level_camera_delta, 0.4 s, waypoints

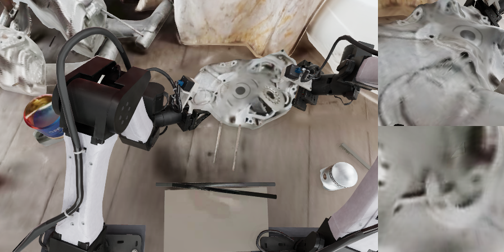R 311 647 395, -56 72 41, 28 -30 91, 92. L 39 653 325, 84 37 40, 52 -32 -79, 58. Camera 684, 0 93 37, 100 0 0

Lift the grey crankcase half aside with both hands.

R501501502501501501500 L500500500500500500499
